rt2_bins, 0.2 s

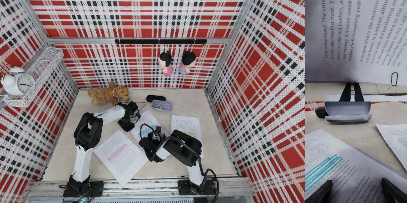R 318 -109 13, 88 -23 -42, -26 -97 -1, 79. L 351 106 13, -3 5 -100, -72 -69 -1, 7. Camera -112 -52 899, 63 -2 -78, -2 -100 1

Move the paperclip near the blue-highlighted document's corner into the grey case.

0 128 128 128 128 128 128 38 126 132 130 128 128 128 244
